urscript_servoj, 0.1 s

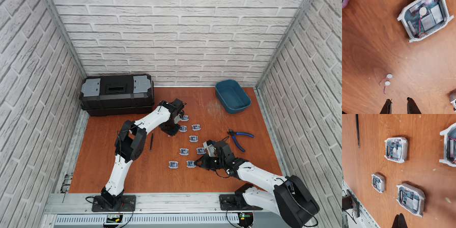R joints 31 64 17 -2 -30 47, 181 -98 48, 23 72 -65, 0 -67 -74, 0. L joints -36 127 105 -64 3 -2, 352 30 46, 1 -7 -100, -56 -83 5, 16. Camera -148 50 987, 56 -2 -83, -1 -100 1
servoj([0.5332, 1.1136, 0.2998, -0.0412, -0.5233, 0.8216]) # right
rq_move(255) # right
servoj([-0.6327, 2.2201, 1.8309, -1.1203, 0.0471, -0.0376]) # left
rq_move(211) # left

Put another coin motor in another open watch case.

servoj([0.5270, 1.1142, 0.2804, 0.0006, -0.5480, 0.7967]) # right
rq_move(254) # right
servoj([-0.6188, 2.2579, 1.8708, -1.1356, 0.0094, 0.0217]) # left
rq_move(209) # left
